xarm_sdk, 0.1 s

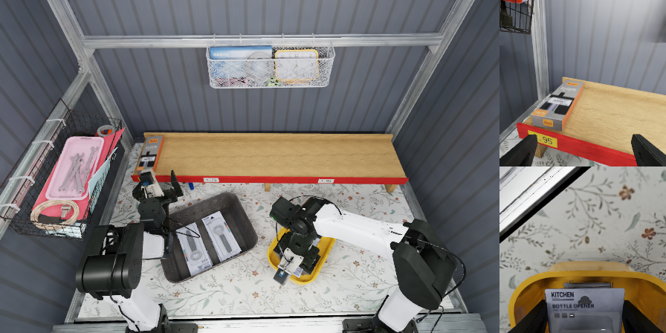R 174 -73 77, -18 11 -98, 59 81 -2, 67. L 435 346 172, 98 19 0, 19 -98 10, 93. Camera -107 54 902, 62 -1 -78, -2 -100 -1
right.set_servo_cartesian([173.8, -73.4, 76.5, -178.8, -12.2, 143.7])
right.set_gripper_position(615)
left.set_servo_cartesian([434.6, 345.8, 171.9, 89.5, -84.5, 101.5])
left.set_gripper_position(850)

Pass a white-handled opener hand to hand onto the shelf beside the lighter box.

right.set_servo_cartesian([179.7, -73.9, 110.8, -179.6, -14.3, 132.1])
right.set_gripper_position(493)
left.set_servo_cartesian([434.6, 345.8, 171.9, 89.4, -84.5, 101.6])
